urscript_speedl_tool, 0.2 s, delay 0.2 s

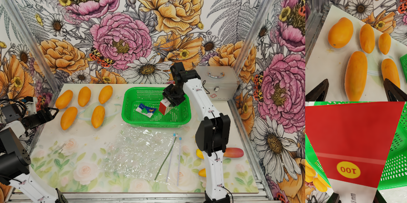R 85 702 606, -30 92 25, 65 39 -65, 44. L -526 756 566, 26 53 81, 87 -49 4, 89. Camera 878, 1 76 65, 100 -1 0

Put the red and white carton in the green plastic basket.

speedl(in_tool([0.000, 0.010, 0.058, -0.02, -0.04, 0.10]), a=5) # right
rq_move(165) # right
speedl(in_tool([0.000, 0.000, 0.000, 0.00, 0.00, 0.00]), a=5) # left
rq_move(20) # left
